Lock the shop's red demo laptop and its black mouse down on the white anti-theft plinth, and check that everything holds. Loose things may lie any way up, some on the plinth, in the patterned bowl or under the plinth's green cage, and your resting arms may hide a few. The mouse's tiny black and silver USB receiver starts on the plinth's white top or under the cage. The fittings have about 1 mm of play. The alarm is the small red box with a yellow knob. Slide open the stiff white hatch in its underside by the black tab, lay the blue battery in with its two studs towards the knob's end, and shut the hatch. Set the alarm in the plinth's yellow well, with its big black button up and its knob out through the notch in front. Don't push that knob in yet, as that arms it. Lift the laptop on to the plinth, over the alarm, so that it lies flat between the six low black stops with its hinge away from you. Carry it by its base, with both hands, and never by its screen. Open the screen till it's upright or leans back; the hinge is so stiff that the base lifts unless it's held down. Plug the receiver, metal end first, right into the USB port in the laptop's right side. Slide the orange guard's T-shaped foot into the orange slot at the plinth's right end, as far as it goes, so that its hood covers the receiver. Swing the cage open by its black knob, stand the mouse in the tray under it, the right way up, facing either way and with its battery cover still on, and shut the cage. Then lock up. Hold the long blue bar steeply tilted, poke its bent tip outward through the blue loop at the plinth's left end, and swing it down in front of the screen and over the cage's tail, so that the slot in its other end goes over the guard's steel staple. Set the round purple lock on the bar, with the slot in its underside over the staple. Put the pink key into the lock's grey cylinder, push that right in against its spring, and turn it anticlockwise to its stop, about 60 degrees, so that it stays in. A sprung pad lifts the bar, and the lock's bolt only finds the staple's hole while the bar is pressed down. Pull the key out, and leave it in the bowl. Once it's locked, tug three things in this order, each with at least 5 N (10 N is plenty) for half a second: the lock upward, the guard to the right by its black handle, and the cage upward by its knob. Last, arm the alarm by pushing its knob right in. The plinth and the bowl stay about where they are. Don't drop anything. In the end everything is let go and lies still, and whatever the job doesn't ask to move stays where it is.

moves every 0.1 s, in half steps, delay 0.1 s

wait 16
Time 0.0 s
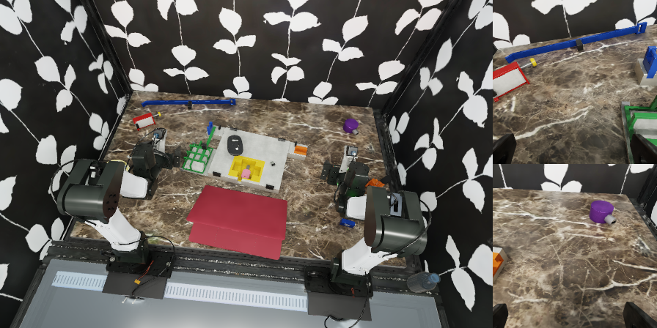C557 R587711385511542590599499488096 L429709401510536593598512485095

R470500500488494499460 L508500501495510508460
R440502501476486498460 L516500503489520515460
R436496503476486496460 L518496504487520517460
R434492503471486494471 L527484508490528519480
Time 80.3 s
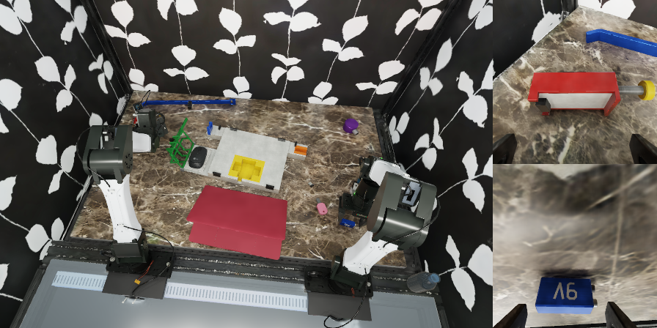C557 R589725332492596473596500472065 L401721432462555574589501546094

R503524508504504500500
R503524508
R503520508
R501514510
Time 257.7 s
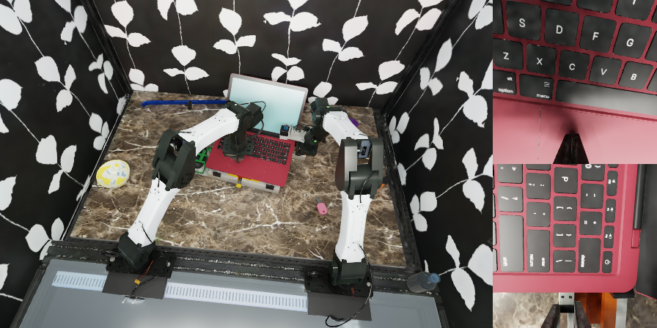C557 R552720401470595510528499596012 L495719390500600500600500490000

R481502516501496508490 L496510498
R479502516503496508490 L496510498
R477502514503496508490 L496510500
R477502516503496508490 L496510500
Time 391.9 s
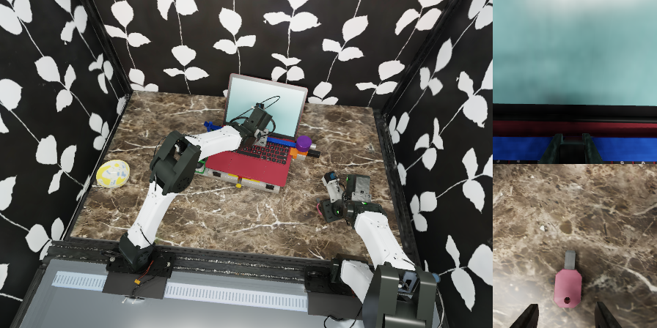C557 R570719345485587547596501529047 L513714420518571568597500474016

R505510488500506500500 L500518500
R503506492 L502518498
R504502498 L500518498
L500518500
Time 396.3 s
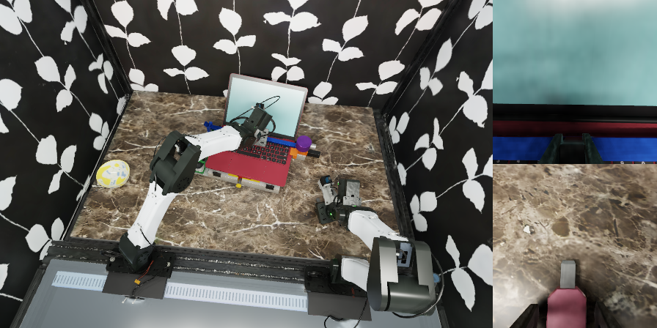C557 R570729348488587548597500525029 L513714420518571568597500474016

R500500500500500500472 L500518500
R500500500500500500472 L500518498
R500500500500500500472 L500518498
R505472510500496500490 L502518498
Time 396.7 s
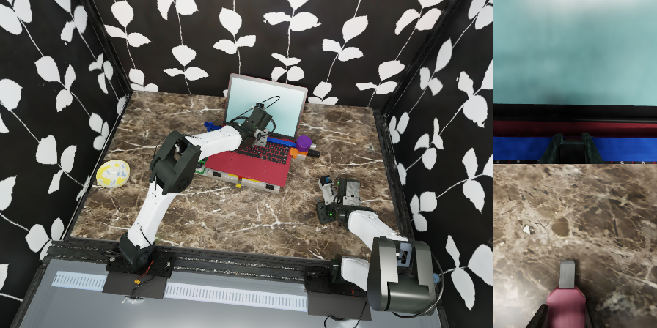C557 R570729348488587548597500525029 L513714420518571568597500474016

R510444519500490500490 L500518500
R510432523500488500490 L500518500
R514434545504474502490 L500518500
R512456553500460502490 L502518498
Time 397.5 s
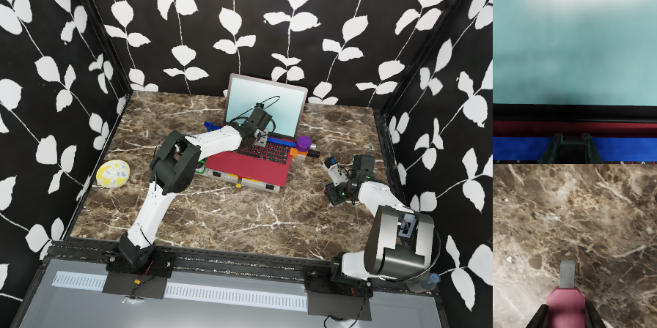C557 R577719364478588542588499548029 L513714420518571568597500474016

R510466571504438504490 L500524500
R509470565502438506490 L500524498
R509472561500440506490 L502524498
R509474557499440506490 L500524498
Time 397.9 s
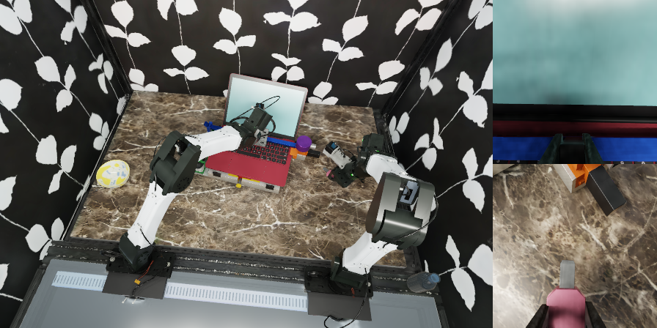C557 R581715378469588536572497570029 L513714420518571568597500474016

R509474555499440506490 L500524500
R510474551497440508490 L500524500
R508476544495444508490 L500524498
R505478534493450511490 L502524498
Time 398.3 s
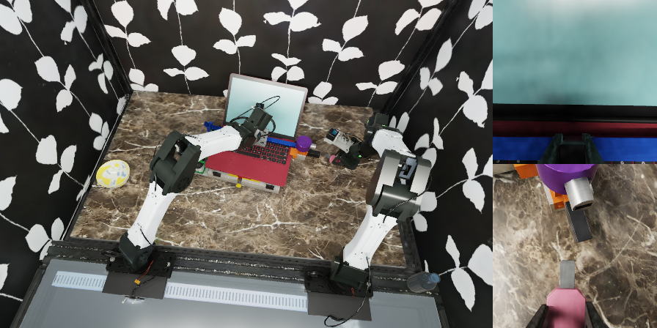C557 R585712393462588529550494586029 L513714420518571568597500474016

R499482514491458511490 L500524498
R484490501491468511490 L500524500
R473496492491476513490 L500524500
R467500491491482513490 L500524498
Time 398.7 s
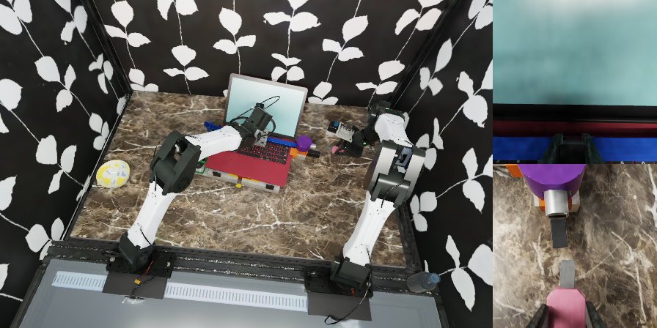C557 R587711398459589521536494593029 L513714420518571568597500474016

R468500497493486513490 L500524498
R468500501493488511490 L500524500
R470498500495490510490 L500524500
R472498502495490510490 L500524500
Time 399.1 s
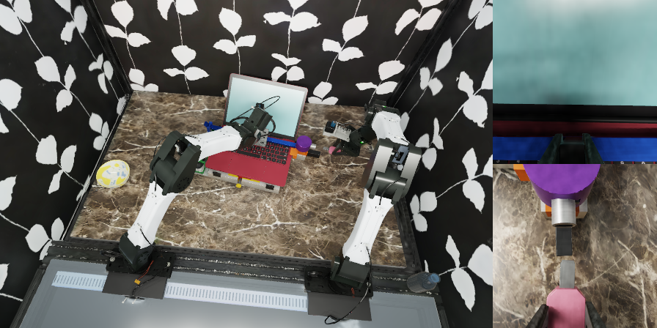C557 R584712400457589518531496595029 L513714420518571568597500474016

R474500500495492510490 L502524498
R478498500495492510490 L502524498
R481498494495494510490 L502524498
R483494491495496510490 L500524500
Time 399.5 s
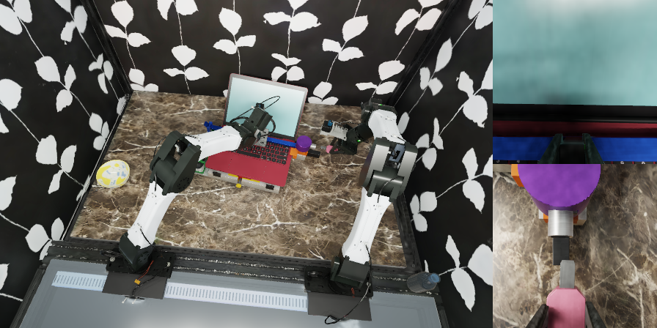C557 R582713401457589516528496596029 L513714420518571568597500474016

R485494491495496510490 L500524500
R485494491495496510490 L500524500
R485494491495498510490 L502524498
R487496491497498508490 L502524498
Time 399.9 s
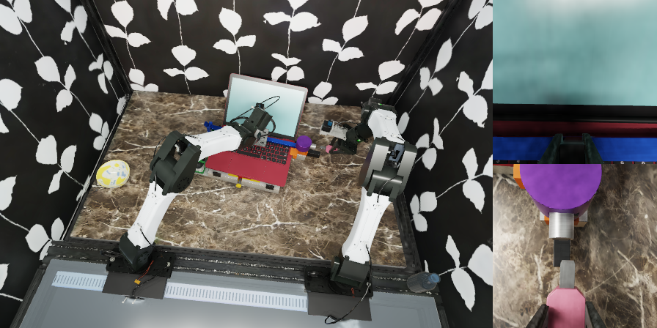C557 R582713401455588516527497596029 L513714420518571568597500474016

R491498493497498506490 L502524498
R496498496 L500524500
L500524500
L500524500
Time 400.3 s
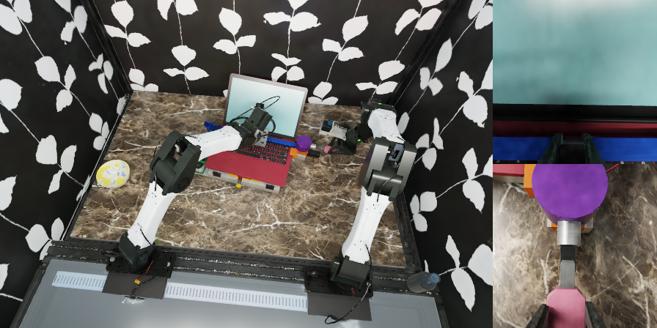C557 R580712400452587514527499596029 L513714420518571568597500474016

L502524498
L500524498
L500524500
R494500504500498498490 L500524500
R487500507498496496490 L500524500
R486502505 L502524498
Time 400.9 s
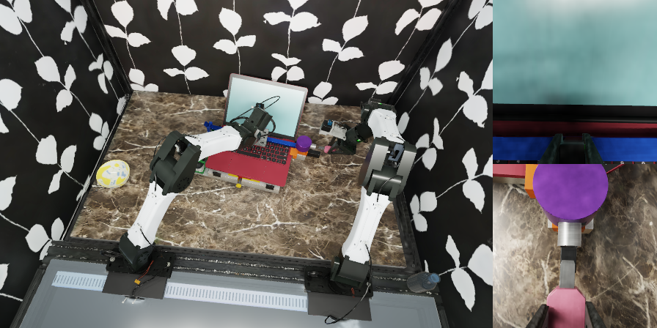C557 R580712400452587514526499597029 L513714420518571568597500474016

R490504501 L500524498
R496506496 L502524498
R500506498 L500524500
R498506498 L500524500
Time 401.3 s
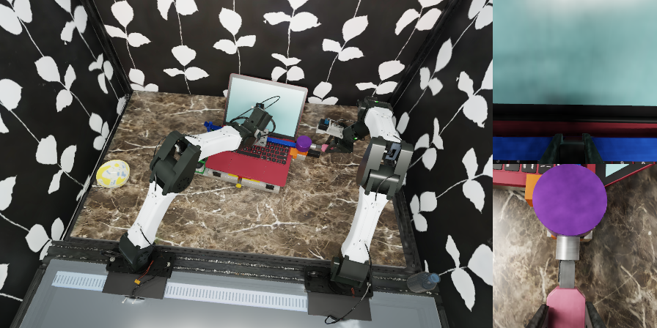C557 R578712401452587513524499597030 L513714420518571568597500474016

R496506498 L500524500
R492506501 L500524500
R486506501 L502524498
R480506504 L502524498
R476504504 L502524498
R480504504 L500524500
R478504506 L500524500
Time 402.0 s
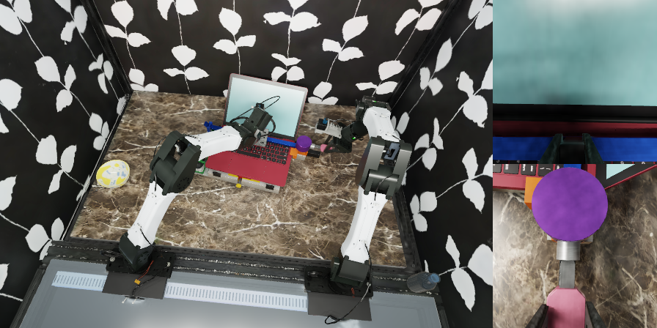C557 R576712401453587512525500597030 L513714420518571568597500474016

R476504506 L500524500
R478504506 L500524500
R480504506 L500524498
R484502505 L502524498
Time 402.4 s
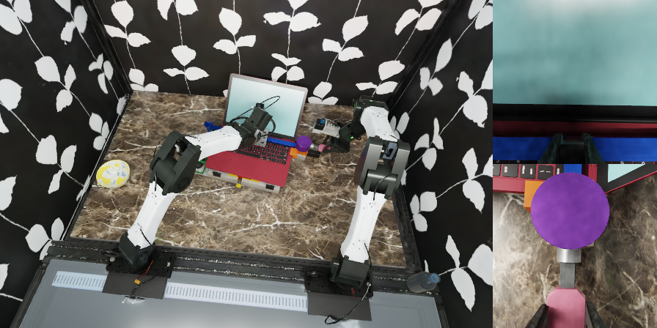C557 R574712401454588511524500597030 L513714420518571568597500474016

R490500505 L502524498
R498500504 L500524500
L500524500
L500524500
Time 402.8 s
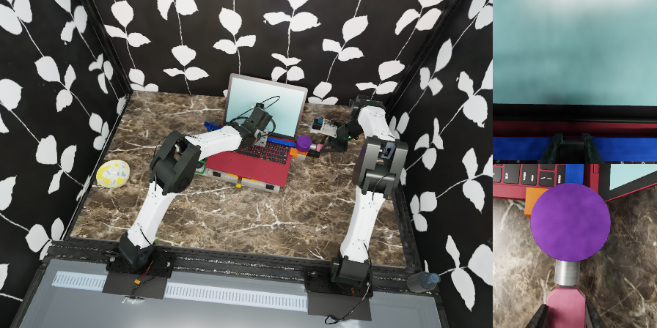C557 R573712402454588511524500597030 L513714420518571568597500474016

L502524498
L502524498
L502524498
L500524500
L500524500
L500524500
L500524500
R490498501 L500524498
R480498502 L502524498
R480498504 L502524498
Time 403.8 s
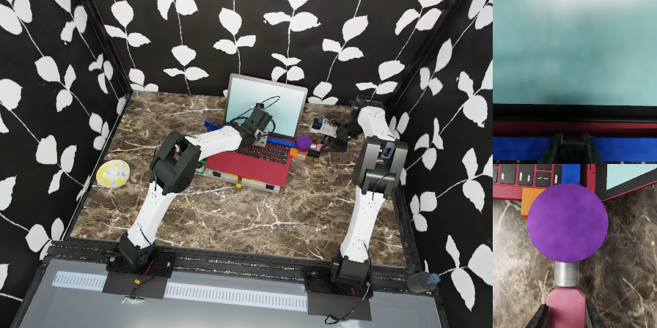C557 R573713402454588512525500597030 L513714420518571568597500474016

R476498504 L500524500
R474498504 L500524500
R474498504 L500524500
R472498506 L502524498
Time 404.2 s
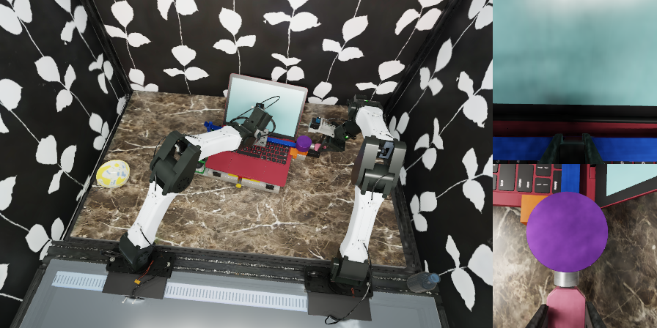C557 R571713403453588512525501597030 L513714420518571568597500474016

R472498506 L502524498
R472498506 L502524498
R474498506 L500524500
R474498506 L500524500
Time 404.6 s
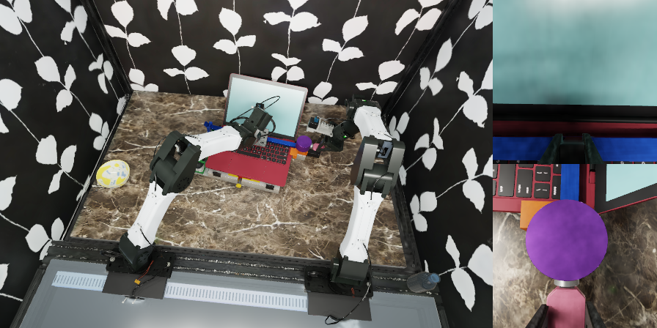C557 R570713403453588512526501596030 L513714420518571568597500474016

R476498506 L500524500
R476498506 L502524498
R476498506 L500524498
R474498506 L500524498
R476498504 L500524500
R476498504 L500524500
R476498504 L500524498
R476498502 L502524498
R476498504 L502524498
R476498504 L500524498
R476498504 L500524500
R476498504 L500524500
R476498504 L500524500
R476498504512496499490 L500524498
R476498504522496496490 L502524498
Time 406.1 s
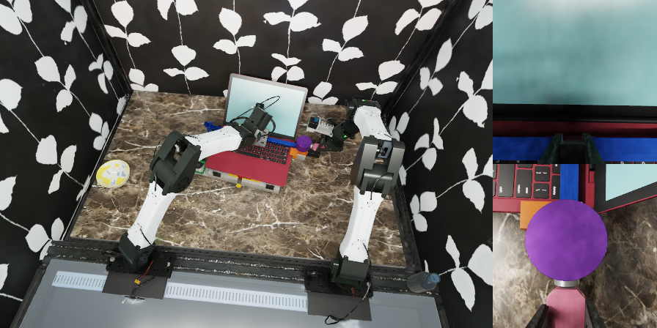C557 R570713403454588512527501596030 L513714420518571568597500474016

R476498504533494491490 L502524498
R477496508541494489490 L500524500
R477496508545492488490 L500524500
R477496508547492488490 L500524500
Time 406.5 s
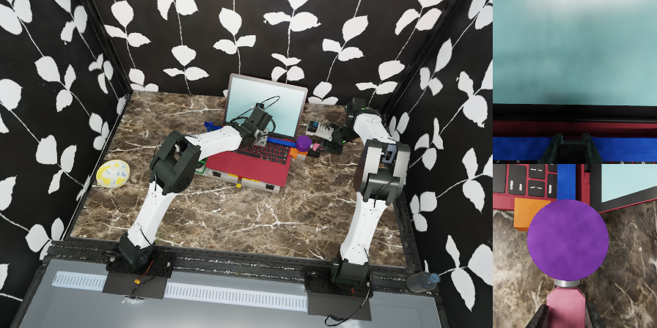C557 R570713403459586529528481594030 L513714420518571568597500474016

R477496508547492488490 L502524498
R477496508549492486490 L500524498
R477494508549492486490 L500524498
R477494508549492486490 L500524500
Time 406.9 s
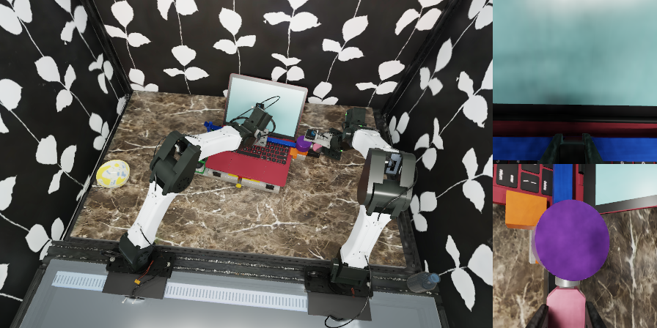C557 R570713403465580549525457587030 L513714420518571568597500474016

R477494508549492486490 L500524498
R477494508549492486490 L500524498
R477494508551490486490 L502524498
R477494508551490486490 L502524498
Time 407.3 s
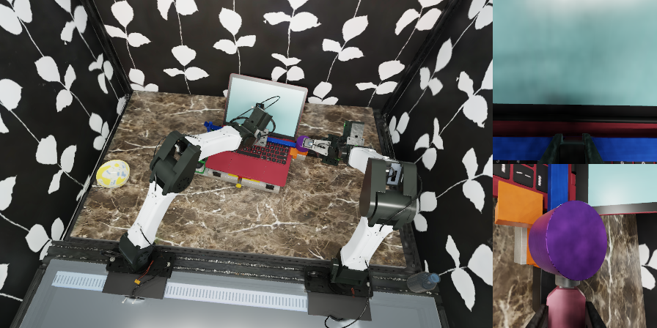C557 R570713403471568567522436574030 L513714420518571568597500474016

R476496506551490486490 L500524500
R476494504551490484490 L500524500
R476494504549490484490 L500524500
R476494504547490484490 L502524498
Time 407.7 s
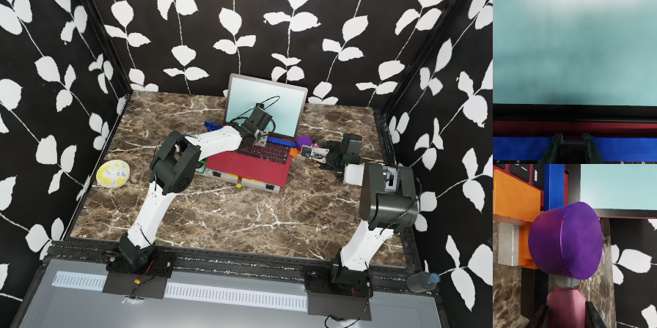C557 R570713402475552582517419556030 L513714420518571568597500474016

R476496506541490487490 L500524498
R476496506539490487490 L500524498
R476496506527490490490 L500524500
R476496506517490493490 L500524498
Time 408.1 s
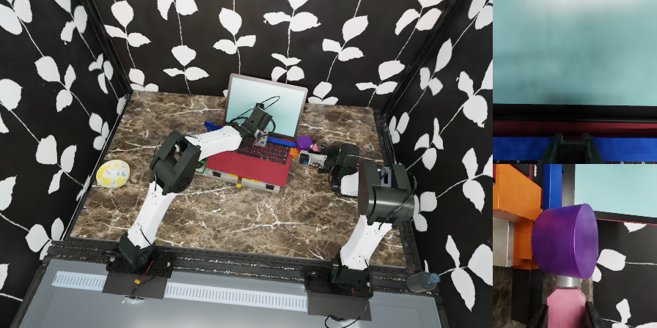C557 R570713403477537590512409541030 L513714420518571568597500474016

R476496506508492495490 L500524498
R476496506506492496490 L502524498
R476498506506492496490 L500524498
R476498506506492496490 L500524500
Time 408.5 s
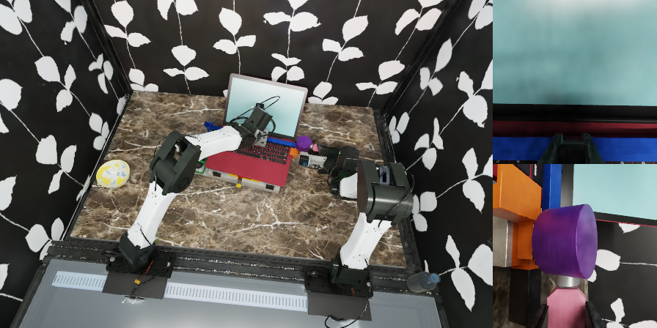C557 R570713403477536590511409540030 L513714420518571568597500474016

R476496506506492496490 L500524500
R476498506506492496490 L500524498
R476498506506492496490 L502524498
R476496506506492496490 L502524498
R476498506506492496490 L500524498
R476498506506492496490 L500524500
R476498506506492496490 L500524500
R476498506506492496490 L500524498
R476496506506492496490 L500524498
R476498506512492495490 L502524498
R476498506517492493490 L502524498
R480496506515492493490 L500524500
R484496505511492493490 L500524500
R486498505494492499490 L500524500
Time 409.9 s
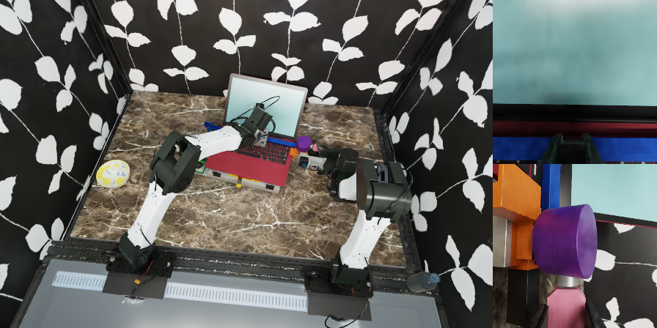C557 R570713402477532592510407535030 L513714420518571568597500474016

R488500505480494504490 L502524498
R492500503474492504490 L500524500
R496500500472492506490 L500524498
R498500496480496502490 L500524500
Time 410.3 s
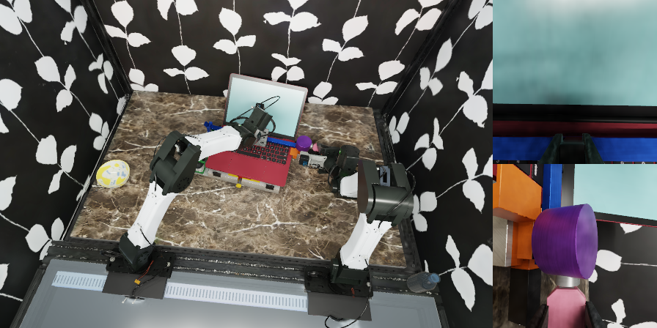C557 R570713403476540588511411544029 L513714420518571568597500474016

R498498494488500499490 L502524498
R503498494494496500490 L502524498
R509498493498492502490 L500524498
R510498495498498498490 L500524500
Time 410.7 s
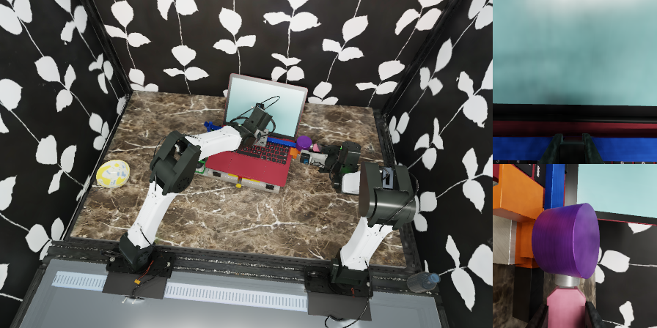C557 R570713402475544586512413548030 L513714420518571568597500474016

R512498495498504494490 L500524500
R518498497498502494490 L500524498
R526498494498498498490 L500524498
R530498494498500496490 L500524498
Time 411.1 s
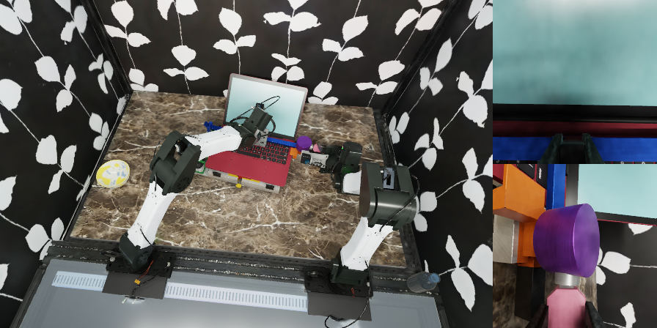C557 R570713402473544586512413548030 L513714420518571568597500474016

R531498491498504494490 L500524498
R535498491500502496490 L500524500
R541498491500500498490 L500524498
R543498488 L500524498
